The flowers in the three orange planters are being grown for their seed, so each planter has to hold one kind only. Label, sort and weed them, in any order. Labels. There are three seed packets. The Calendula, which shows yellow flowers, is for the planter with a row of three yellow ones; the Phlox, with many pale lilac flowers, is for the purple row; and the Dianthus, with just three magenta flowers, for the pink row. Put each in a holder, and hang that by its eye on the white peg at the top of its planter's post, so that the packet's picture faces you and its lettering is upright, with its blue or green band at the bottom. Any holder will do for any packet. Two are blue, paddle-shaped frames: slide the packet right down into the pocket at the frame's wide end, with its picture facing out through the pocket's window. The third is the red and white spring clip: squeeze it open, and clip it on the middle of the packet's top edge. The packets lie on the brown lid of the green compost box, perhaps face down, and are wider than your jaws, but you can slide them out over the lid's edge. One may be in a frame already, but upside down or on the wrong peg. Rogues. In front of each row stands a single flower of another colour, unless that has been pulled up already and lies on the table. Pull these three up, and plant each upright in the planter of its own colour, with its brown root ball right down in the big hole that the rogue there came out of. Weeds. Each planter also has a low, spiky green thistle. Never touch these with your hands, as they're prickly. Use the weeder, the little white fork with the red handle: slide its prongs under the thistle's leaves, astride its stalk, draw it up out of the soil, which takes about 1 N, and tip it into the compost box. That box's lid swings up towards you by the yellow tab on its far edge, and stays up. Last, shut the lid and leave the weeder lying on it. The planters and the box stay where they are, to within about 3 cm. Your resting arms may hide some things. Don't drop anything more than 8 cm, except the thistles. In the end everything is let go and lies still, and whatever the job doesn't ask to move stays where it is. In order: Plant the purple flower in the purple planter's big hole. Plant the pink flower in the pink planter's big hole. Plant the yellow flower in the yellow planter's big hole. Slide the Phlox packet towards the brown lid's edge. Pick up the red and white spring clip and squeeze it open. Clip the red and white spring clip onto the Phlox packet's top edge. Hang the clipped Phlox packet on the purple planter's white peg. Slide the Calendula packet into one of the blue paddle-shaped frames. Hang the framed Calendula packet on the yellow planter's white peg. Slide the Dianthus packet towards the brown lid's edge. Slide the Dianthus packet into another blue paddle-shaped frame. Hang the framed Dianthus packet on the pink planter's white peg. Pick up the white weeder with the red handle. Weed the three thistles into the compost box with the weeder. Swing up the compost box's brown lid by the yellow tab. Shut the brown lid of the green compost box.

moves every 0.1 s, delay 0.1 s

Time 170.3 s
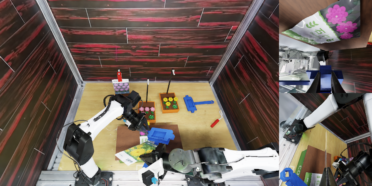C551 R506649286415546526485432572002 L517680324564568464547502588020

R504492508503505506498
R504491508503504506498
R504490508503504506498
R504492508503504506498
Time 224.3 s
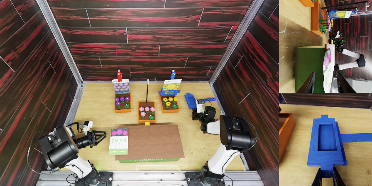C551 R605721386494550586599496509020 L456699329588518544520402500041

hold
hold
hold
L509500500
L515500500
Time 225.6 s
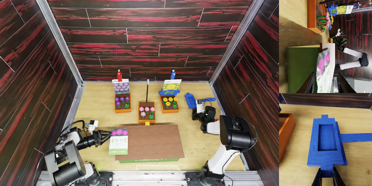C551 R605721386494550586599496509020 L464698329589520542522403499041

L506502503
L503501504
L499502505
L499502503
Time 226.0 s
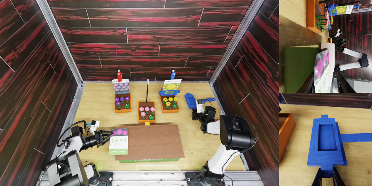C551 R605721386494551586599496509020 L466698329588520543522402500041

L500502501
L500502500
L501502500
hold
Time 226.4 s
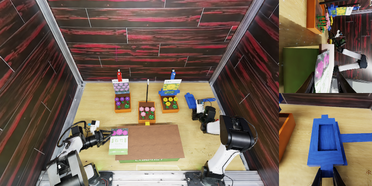C551 R605721386494551586599496509020 L466698330588519543520402501041

hold
hold
hold
hold
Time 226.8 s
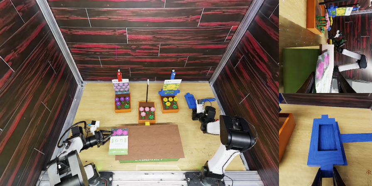C551 R605721386494551586599496509020 L466699330588518544520402500041

hold
R495501492498493498490 L500500499500500500486
R491503485495486497490 L499499499500500500486
R490498474495480495490 L499498499500500500480
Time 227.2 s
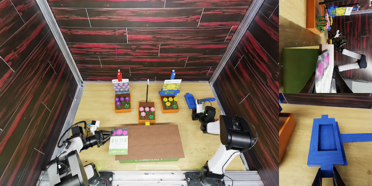C551 R604721386492551585599496512020 L466699330588518544520402500031

R492489465496476493490 L499497500500500501487
R492477459499475492490 L498496501501500501487
R490474456500475492490 L498495502501500501493
R488482461498479494490 L498494502
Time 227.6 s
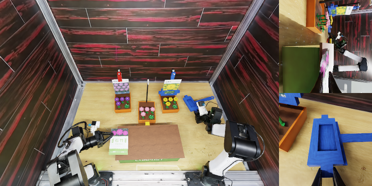C551 R605716379481553582595489529020 L467699329589518543519402501010

R486485460498481494490 L497493503502500501493
R484486458497482494490 L497493504502500502493
R485486460498484494490 L497493504502500502500
R482482460499485495490 L498494503
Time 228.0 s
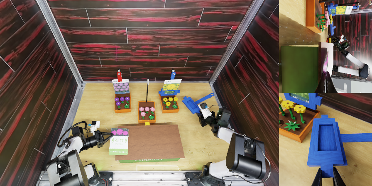C551 R604707370472553580588481543020 L467698329589518543519402502004

R479483460499485495490 L498495501
R478484461498486497490 L498495501
R473483462499487498490 L498493497502501501498
R470483464500487500490 L497490494502502502498
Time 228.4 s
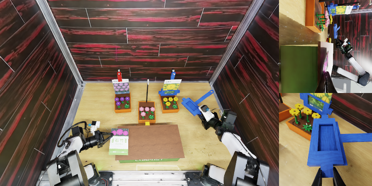C551 R599697360466551579580471553020 L467698328589518542519402502003

R468481466501487501490 L497487492502502502498
R463482468501486504490 L494486494
R458484470500485506490 L493487496
R458485473500485507490 L492488499
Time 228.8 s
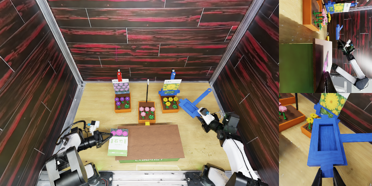C551 R593689354460548578575468558020 L466695327590518541520402499003

R456486476500485506490 L492486501
R455486478500485506490 L492483502
R459488481500487506490 L492484503499502502498
R459489483500487506490 L494481512501503502498
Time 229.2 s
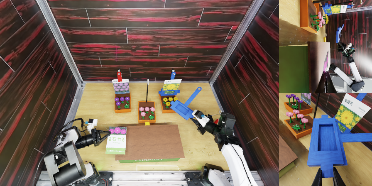C551 R578684348445543572564467569020 L464690329590516541519402497003

R458489486501486505490 L496479522502504502498
R461490488502486504490 L498479525503504502498
R463490490503486504490 L504475528506506502498
R464490491504486503490 L509473529508507502498
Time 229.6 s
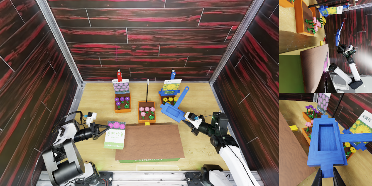C551 R565681345433540562553468578020 L464684335591517537522403491003

R464492492503486503490 L511472529509507502498
R465493491503485503490 L514470529511507502498
R467493492503485503490 L517468529512508501498
R467492492503484504490 L519465528513509502498
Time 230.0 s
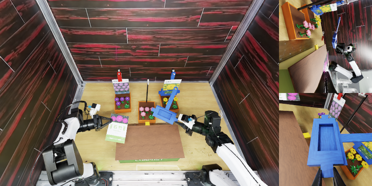C551 R554682342424539551541467585020 L469677343594516529522405480003

R465493491502484504490 L521462529514509501498
R465496490501483503490 L522464529513508501498
R464499488500483503490 L524467528512508500498
R476497491500488502490 L515476522509505500498
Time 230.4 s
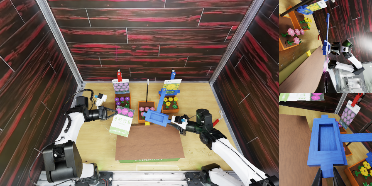C551 R545683340417539539528469591020 L477668349597514521520408468003

R483495493501490503490 L516475523510505500498
R487493494502492503490 L520473523511505500498
R485494494502491503490 L528468525514508500498
R487495493502492502490 L519474521512505500498
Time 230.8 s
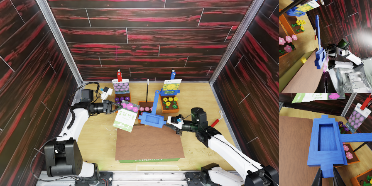C551 R539684339413538532521471593020 L484662354598512513516410460003

R492494495502494502490 L519473522513503500498
R496492496502496502490 L521473521514503499498
R497493496502497502490 L528468523516505499498
R497494496502497502490 L531464526518504498498
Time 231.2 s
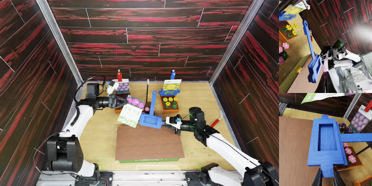C551 R537684339412538529518471594020 L492656357599509506511413451003

R497494496502497501490 L531463527519503498498
R498495496501497501490 L527467525518501498498
R498496496 L528466526519499496498
R499498497 L529466526519498495498
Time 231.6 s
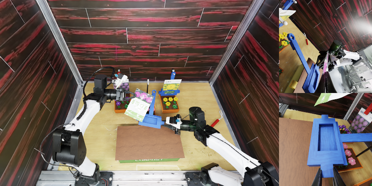C551 R537683339411536528517470594020 L502648362600506498503420440003

R500500498 L523471523516497495498
L523469523516496494498
L523467522516495492498
L525468521516495490498
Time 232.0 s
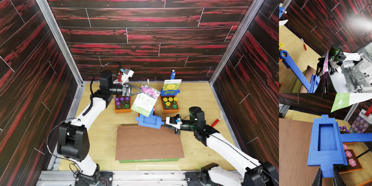C551 R536683338411536527516469594020 L510643366600502495498426432003

L525470519516495489498
L520478515514495489498
L516483513513496489498
L510493510510496491498
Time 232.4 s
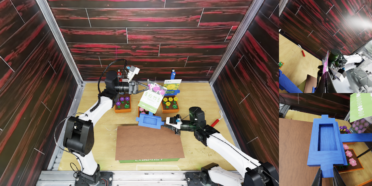C551 R537683338411536526516470594020 L519641368600495492491432427003

L505501509507495493498
L502507508505495495498
L502508508504495496498
L502505509503495497498
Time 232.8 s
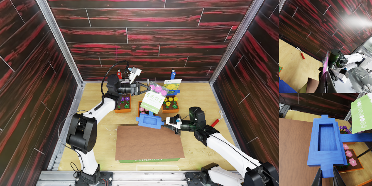C551 R537683338411536526516470594020 L521643367599492490487436424003

L501505508503494497498
L500504508503494497498
L500505508502494497498
L500503509503494497498
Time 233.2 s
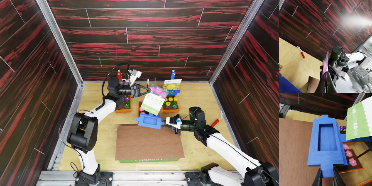C551 R537683338411536526516470594020 L521647367599492490487436425003

L500503509503494497498
L500503510502494497498
L500502510502494497498
L501500511502494497498
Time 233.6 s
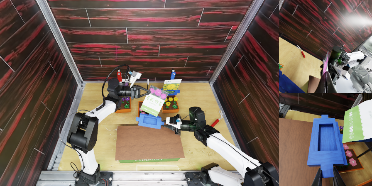C551 R537683338411536526516470594020 L521648366599492490487436424003

L501498511502494497498
L501497511502494497498
L501497511502494498498
L501497511502494498498
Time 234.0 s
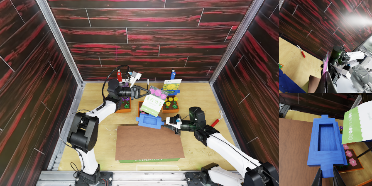C551 R537683338411536526516470594020 L521649367599491491487436424003

L500497510502495498498
L500497507502496498498
L500497505502498499498
L500496502
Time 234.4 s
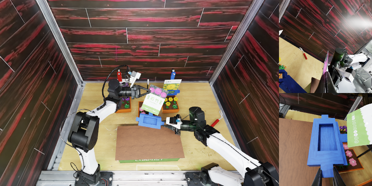C551 R537683338411536526516470594020 L521649369599490495490436424003

L499496500
L499496500
L500496500
L500497500
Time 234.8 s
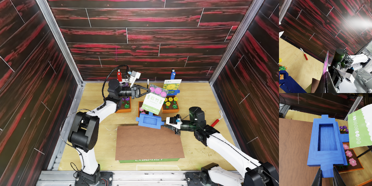C551 R537683338411536526516470594020 L521649369599490495490437423003

hold
hold
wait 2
L500508501499499502498
L501515503499498504498
